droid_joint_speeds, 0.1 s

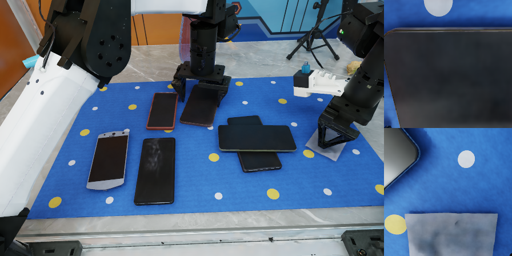R joints 6 80 45 -49 -5 -41, 226 -264 46, 8 10 -99, 74 -68 -1, 93. L joints -39 146 132 -77 -1 -24, 380 -1 18, 0 3 -100, -26 -96 -3, 92. Camera -108 26 392, 72 0 -70, -3 -100 -3

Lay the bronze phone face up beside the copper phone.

[0.00, 0.00, 0.00, 0.00, 0.00, 0.00, 0.00, -0.01, -0.01, -0.02, 0.02, 0.00, -0.01, 0.00]
